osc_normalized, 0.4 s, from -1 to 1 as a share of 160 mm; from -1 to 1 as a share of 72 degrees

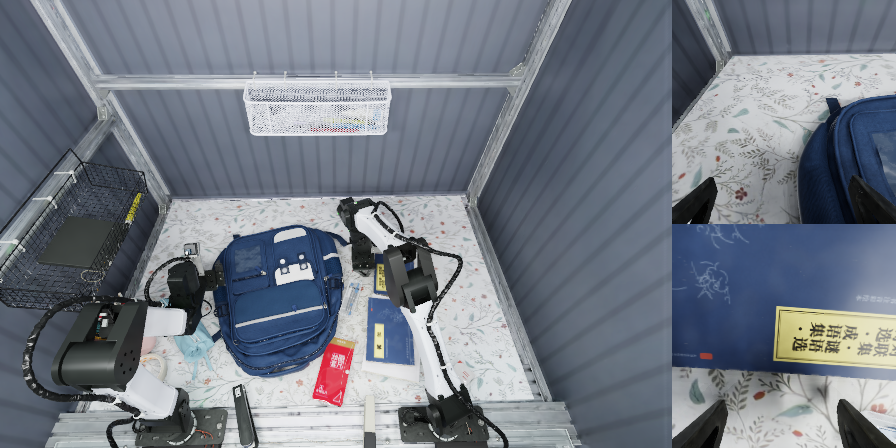R 440 -154 23, -1 -16 -99, -100 4 1, 76. L 401 338 87, 89 20 -41, 17 -98 -11, 93. Camera -114 -67 903, 63 0 -78, -1 -100 -1

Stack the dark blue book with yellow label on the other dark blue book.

[-0.067, -0.011, -0.087, -0.012, 0.023, 0.005, -0.64, 0.000, 0.000, 0.000, 0.000, 0.000, 0.000, -1.00]
